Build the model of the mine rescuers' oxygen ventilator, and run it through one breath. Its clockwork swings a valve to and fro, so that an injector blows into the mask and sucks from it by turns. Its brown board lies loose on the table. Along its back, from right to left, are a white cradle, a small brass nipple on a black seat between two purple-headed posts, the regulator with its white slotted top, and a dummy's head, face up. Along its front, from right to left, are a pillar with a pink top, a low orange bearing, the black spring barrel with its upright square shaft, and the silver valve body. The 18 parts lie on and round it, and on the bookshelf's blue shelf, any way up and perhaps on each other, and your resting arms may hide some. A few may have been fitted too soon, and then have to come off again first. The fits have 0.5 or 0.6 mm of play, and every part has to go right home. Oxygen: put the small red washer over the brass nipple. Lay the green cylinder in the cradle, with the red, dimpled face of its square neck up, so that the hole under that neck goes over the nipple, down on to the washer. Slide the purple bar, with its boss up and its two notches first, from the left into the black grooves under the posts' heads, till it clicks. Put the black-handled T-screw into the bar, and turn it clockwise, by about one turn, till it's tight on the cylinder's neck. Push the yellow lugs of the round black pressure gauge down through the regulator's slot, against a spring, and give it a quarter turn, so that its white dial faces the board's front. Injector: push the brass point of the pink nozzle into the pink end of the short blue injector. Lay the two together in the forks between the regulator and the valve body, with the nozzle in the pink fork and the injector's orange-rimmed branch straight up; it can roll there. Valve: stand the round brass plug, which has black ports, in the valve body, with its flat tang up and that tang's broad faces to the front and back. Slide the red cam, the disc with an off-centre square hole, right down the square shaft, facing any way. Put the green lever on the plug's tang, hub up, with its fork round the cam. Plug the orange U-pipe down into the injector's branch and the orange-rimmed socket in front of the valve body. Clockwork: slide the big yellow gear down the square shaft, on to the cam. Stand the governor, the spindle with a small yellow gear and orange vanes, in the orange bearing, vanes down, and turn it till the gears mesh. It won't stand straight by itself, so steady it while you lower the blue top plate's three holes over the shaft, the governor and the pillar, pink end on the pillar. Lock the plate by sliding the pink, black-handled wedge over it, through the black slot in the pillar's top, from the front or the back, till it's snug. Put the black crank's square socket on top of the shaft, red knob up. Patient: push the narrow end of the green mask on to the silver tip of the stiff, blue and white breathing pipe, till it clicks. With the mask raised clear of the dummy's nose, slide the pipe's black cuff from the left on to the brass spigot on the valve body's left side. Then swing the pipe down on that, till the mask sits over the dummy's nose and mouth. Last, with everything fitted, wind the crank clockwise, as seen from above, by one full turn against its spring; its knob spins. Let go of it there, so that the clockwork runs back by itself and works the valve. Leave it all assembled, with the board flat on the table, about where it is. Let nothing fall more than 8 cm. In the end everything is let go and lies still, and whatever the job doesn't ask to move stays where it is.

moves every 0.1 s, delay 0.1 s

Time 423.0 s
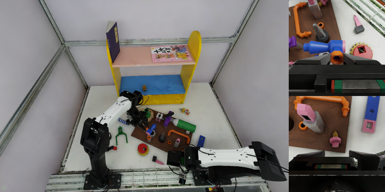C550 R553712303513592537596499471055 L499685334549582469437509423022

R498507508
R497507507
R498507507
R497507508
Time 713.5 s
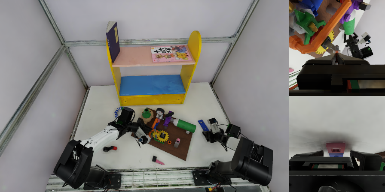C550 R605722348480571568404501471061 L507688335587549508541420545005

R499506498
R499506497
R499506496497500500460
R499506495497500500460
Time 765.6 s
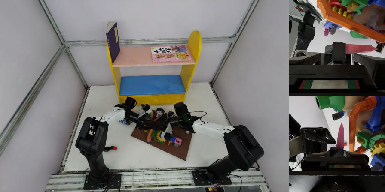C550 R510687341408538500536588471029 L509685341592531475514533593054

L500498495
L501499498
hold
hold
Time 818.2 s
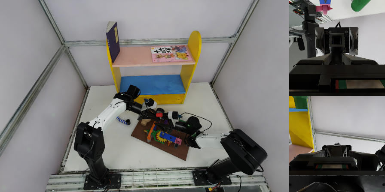C550 R512667341405489528471505404054 L515662341590536474530496595017

R498500500500501500500
R498500500500501500460
R499500500500501500460
R500500500501501500475
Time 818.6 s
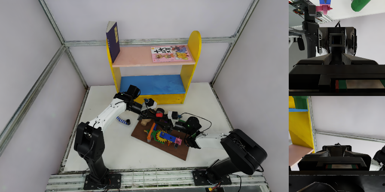C550 R512667342405489529471504404022 L515662341590536473530496595017

R500500500501500500489
R500500500501500500489
R500500500501500500489
hold
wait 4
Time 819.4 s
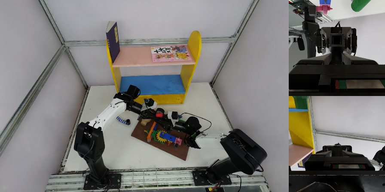C550 R512667342405489529471505405022 L515662341590536474530496595017

R500500500
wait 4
L500500500500500500514
L500500500500500500514
L500500500500500500511
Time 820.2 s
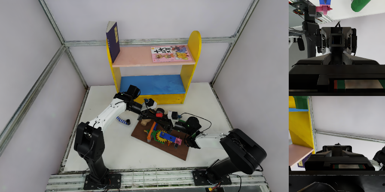C550 R512667342405489529471506405022 L515662341589536474530496595029

hold
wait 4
L494498502
L489496503
L477490507
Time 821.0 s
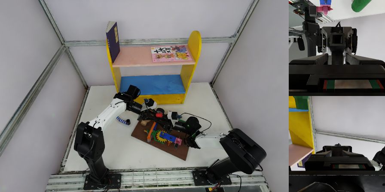C550 R512667342405489529471506405022 L514663341589537473530497595030

L468483510
R502489498495502496490 L460481507499495503500
R503479497491504491490 L456484499496489507500
R507479494484508480490 L448490491490479516500
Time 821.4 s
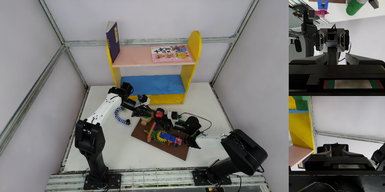C550 R512664341405492530470504405022 L503661346590539478524499597030

R510491494477511469490 L440490486488471524500
R513524495469512456490 L435492483485464529500
R517552495463513446490 L435498483482459530500
R522567490463511438490 L435508484480455529500
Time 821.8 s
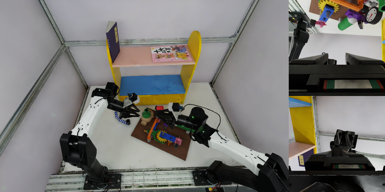C550 R513651340408513537463499407022 L484657343582558501492510599030

R528566483466508434490 L434513485479452528500
R534574477470504431490 L433513486481450526500
R541583472472500430490 L432511485484448524500
R542595471478498445490 L431511484487446522500
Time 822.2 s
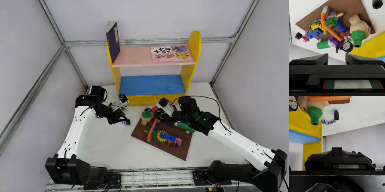C550 R514662340431564533456498410022 L465660338558578521445519581030

R542596473485498463490 L430511483489444520500
R533574479492499479490 L429510483492443518500
R519547489497499490490 L428510484494442516500
R505516499502498498490 L426509483497441515500
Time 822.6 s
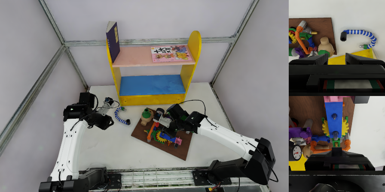C550 R525689332456588520456499410022 L446664332527590535409512540030

R500503502503498501490 L425509483500441514500
R500500500502498501490 L420509482502441512500
R502501498 L416508482504442510500
R502502497 L423507485504451508500
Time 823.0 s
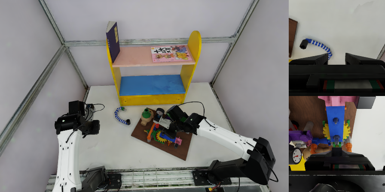C550 R524689333455586522456500410022 L424669324496593537402503482030

R503502497 L435506488504461507500
R503502497 L459500496504477506500
R503502497 L477496501504488505500
R503502497 L488494504504495505500
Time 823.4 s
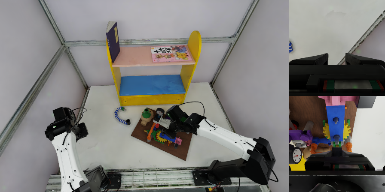C550 R524689333455586522456500410022 L410672320482593533412500453030

R503502497 L491494503504497505500
R503502497 L493494502503497504500
R502502497 L493494501503497504500
R501502498 L494494501503497504500
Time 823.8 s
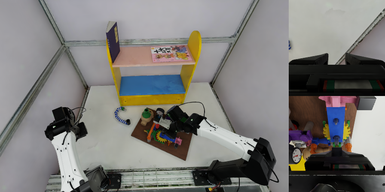C550 R524689333455586522458501409022 L409672321482592534412500452030

R501501499 L494494501503497504500
L494494501503497504500
L493494501503498504500
L493494501503498504500
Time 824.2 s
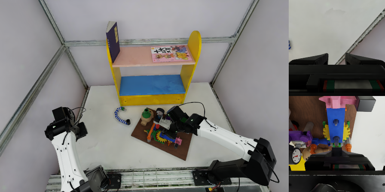C550 R524689333455586522458501409022 L409672321482592534412500452030

L494494501503498504500
L494494501503498504500
L494494501503498504500
L494494501503498504500
L494494501503498504500
L494495501502498504500
L495496500502498503500
L497498500
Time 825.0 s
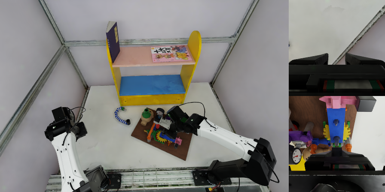C550 R524689333455586522458501409022 L408671321479591535413499451030

L498499500
L498499499
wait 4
R500503499
R500505499
R500507499
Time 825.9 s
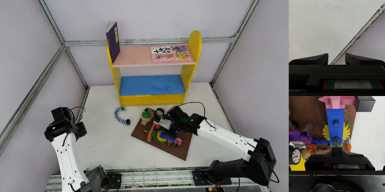C550 R525690332455587521458500409022 L408671321478591536413498451030

R499508500
R498505501
R497502502
R496500503
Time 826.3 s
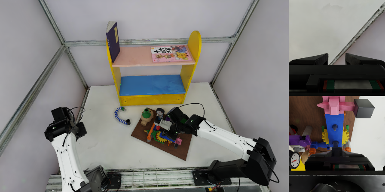C550 R525692331456587520458500409022 L408671321478591536413498450030

R496499503
R497499502
R497500502
R497500502
R497500502
R497500502
R497500502
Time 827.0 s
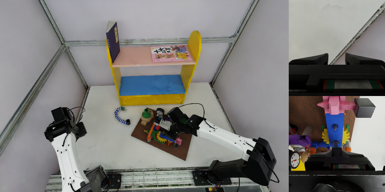C550 R525692332455587521458500409022 L408671321478591536413498450030

R498500502
hold
hold
hold
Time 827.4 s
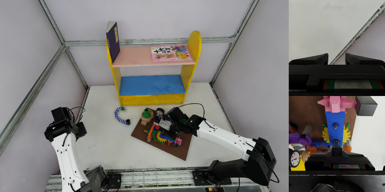C550 R524692332455586522458501409022 L408671321478591536413498450030

hold
R499502500499500501490
R499503500499500502490
R499504500
R499504501
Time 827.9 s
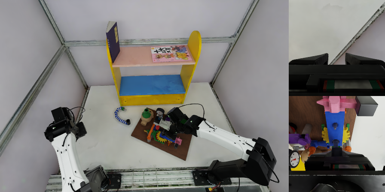C550 R524693332454586521458500409022 L408671321478591536413498450030

R499503502
R499504502
R500507501
R500509501
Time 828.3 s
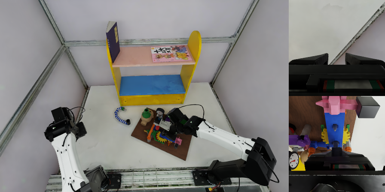C550 R524694332453586522458500409022 L408671321478591536413498450030

R500511500
R500512499
R500510498
R499511499
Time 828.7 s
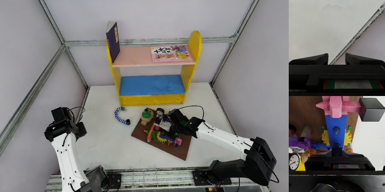C550 R524696333452585523458500409022 L408671321478591536413498450030

R500512499
R500511499
R500509499
R500506499
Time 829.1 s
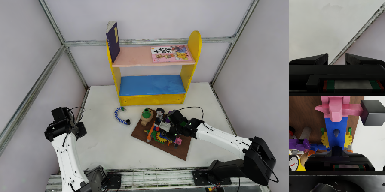C550 R524698333452585523458500409022 L408671321478591536413498450030

R500506498
R500506498
R500506499
R500506499
R500506499
R500506498
R500506498
R500505498
R500505498
R500505499
R500505498
R500505498
R500505499
R500505498
R500505498
R500505499
R500505498
R500504498
R500504498
R500504498
R500505498
R500504499
R500504499
R500504498498499499514
R500504498498499499511
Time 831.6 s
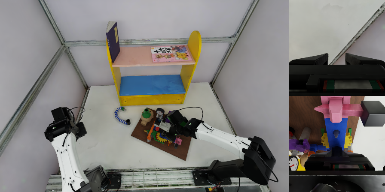C550 R524698333452585522458500409024 L408671321478591536413498450030

R500504499498499499508
R500502499
R504496498
R507490498
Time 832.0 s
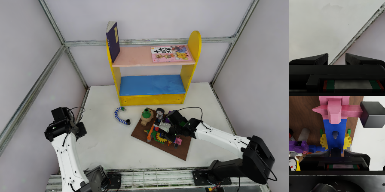C550 R524699332452585521458499409033 L408671321478591536413498450030

R513479495
R519466493
R520458491497505500511
R520458490492511500511
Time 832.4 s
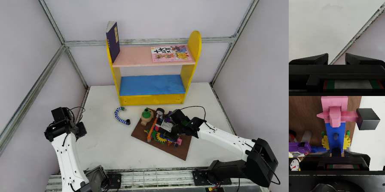C550 R528693331453586521457498410037 L408671321478591536413498450030

R521467486482522497506
R523475483472531495500
R523481482467539493500
R523488482465543491500
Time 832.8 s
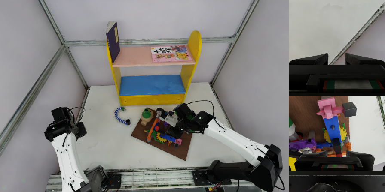C550 R532682330457589517437484424043 L408671321478591536413498450030

R523494480464545489500
R523494479465546487500
R522494480467547486500
R521494480469548485500
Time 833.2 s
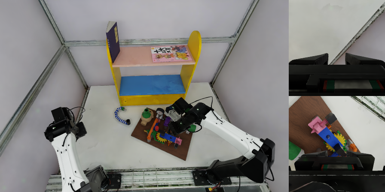C550 R536680326470595502411472464043 L408671321478591536413498450030

R521496480470549483500
R520496479471549481500
R520501477473549479500
R521506475474549477500
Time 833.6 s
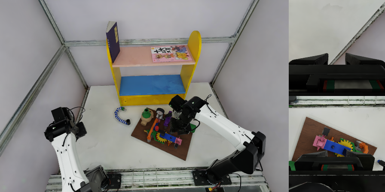C550 R539680323481597488402482513043 L408671321478591536413498450030

R518523472481535481500
R513537472487520486500
R510538476492510491500
R503526486498504496500
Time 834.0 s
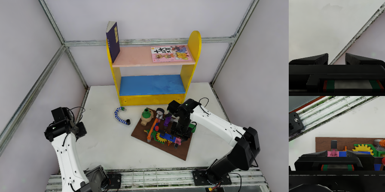C550 R543691315492596473409504541043 L408671321478591536413498450030

R499508497502503500500
R500500499503501500500
R503496498
R505496496
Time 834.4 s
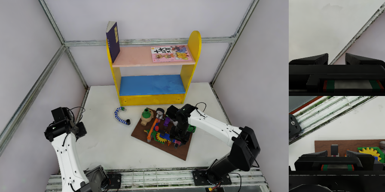C550 R542694315490596476410501543043 L408671321478591536413498450030

R506496494
R507496494499500497500
R507496494499500497500
R507496494499500497500
R507496494499500497500
R507496494499500497500
R507496494499500497500
R507497494499500497500
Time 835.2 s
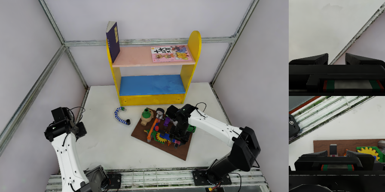C550 R541694315489596476410501543043 L408671321478591536413498450030

R506497495499500497500
R505499496
R504499497
R504500498
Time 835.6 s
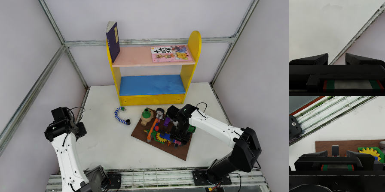C550 R542693314490596475410502544043 L408671321478591536413498450030

R503500498
R503500498
R503500498
R503499498
R503500498
R503500499
R503500499
R503500499
R503500499
R503500499
R503500499
R502500499
R502500499
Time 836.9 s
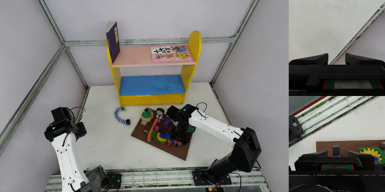C550 R542693314491596474410503544043 L408671321478591536413498450030

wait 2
R501503500
R501506499
R500508498502499499500
R499509499
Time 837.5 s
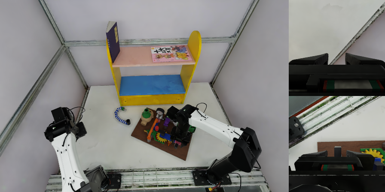C550 R544695312493596473410505543043 L408671321478591536413498450030

R497509501503499501500
R497509503503500502500
R496509504503501502500
R495509503503501502500
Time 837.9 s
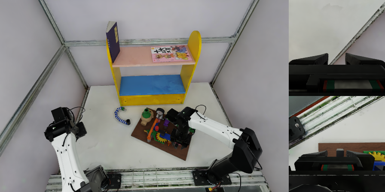C550 R544697311493596474410505542043 L408671321478591536413498450030

R495509503503500501500
R495510502
R495510503
R496508504
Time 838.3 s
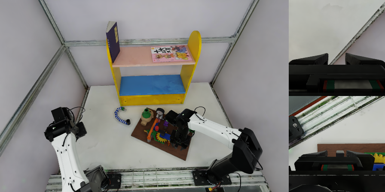C550 R543700311493596474409505542043 L408671321478591536413498450030

R496505504
R497503505
R497503504
R498502503
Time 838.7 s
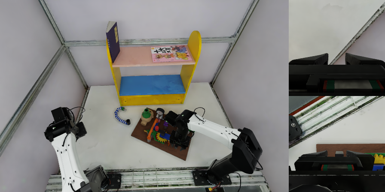C550 R543700311493597475409504542043 L408671321478591536413498450030

R498502503
R498502503
R498503503
R498502503
R498502503
R498502503
R498502503
R498502502
R498501502
R498501502
R499501502
R499502502
R499502502
R499501502
R498501502
R498501502
R498501502
R498501503
R498501503
R499501502
R499501502
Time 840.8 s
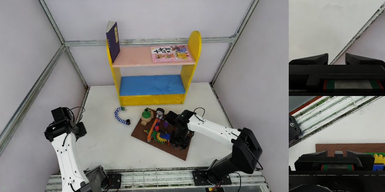C550 R543701311493597476409504542043 L408671321478591536413498450030

R499501502
R499501502
R499501502
R499501502
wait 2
R499502501499501501500
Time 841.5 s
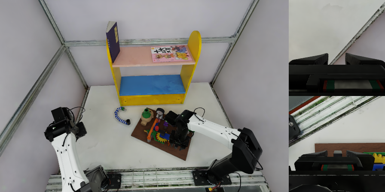C550 R542701312492597476409503542043 L408671321478591536413498450030

R497504501
R497504500499501501463
R498503499498501501464
R499502499498501501483
R499502499498500501492
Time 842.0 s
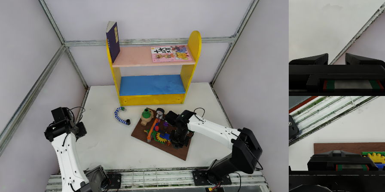C550 R542701312492597477410502543016 L408671321478591536413498450030

R499502499498500500492
R499502499498500500492
R499502499
R499502499
R500502499
R500502498
R500501498
R500501498
R500501498
R500501498
R500501498
R500501498
R500501498
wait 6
R501501503501500499490
R502501506502500499490
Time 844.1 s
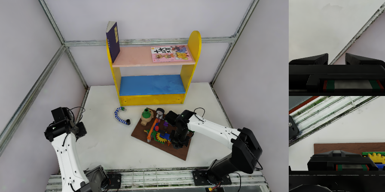C550 R542701312491597476410502543016 L408671321478591536413498450030

R503502510504500498490
R503502513506500498490
R504502516507501497490
R504502520509501497490
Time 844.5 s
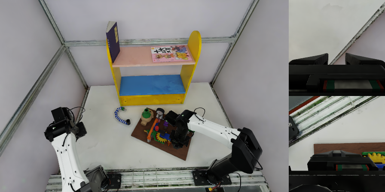C550 R542701312491597476410502543016 L408671321478591536413498450030

R505502523510501497490
R505502525511501497490
R505502526512501497490
R506503526514501496490
R506503526515501494490
R507503526517501493490
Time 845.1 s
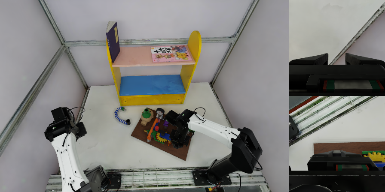C550 R542701312490597476410502544016 L408671321478591536413498450030

R507503527519501492490
R507503527515501495490
R506502526511501497490
R506501526507501499490
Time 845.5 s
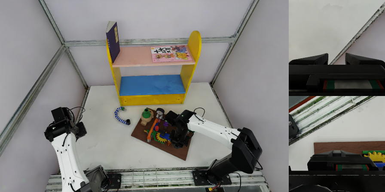C550 R542701313492597477410503543016 L408671321478591536413498450030

R505501526504501501490
R505502526508501498490
R506503526513500496490
R506503526518501494490
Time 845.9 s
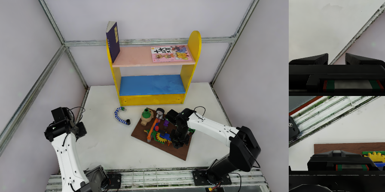C550 R542701313490596472410503543016 L408671321478591536413498450030

R506503526520501493490
R506503526518501494490
R506502526514501496490
R506502526511501497490
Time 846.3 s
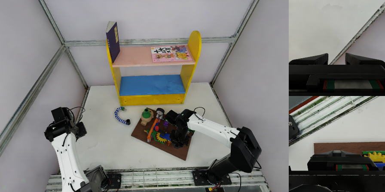C550 R542701313491596475410503543016 L408671321478591536413498450030

R505501526510501498490
R505502526512501497490
R506502526514501495490
R506502526515501495490
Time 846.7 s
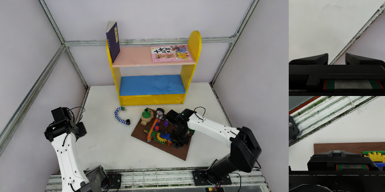C550 R542701313490596474410502543016 L408671321478591536413498450030

R506502526515501495490
R506502526515501495490
R506502526515501495490
R506502526515501495490
R506502526515501495490
R506502526515501495490
R506502526515501495490
R506502526515501495490
R506502526515501495490
R503500512507500497490 L510492507500506500525
R499498498500500500490 L520484514500512500525
R499498499500500500514 L541487530495525499514
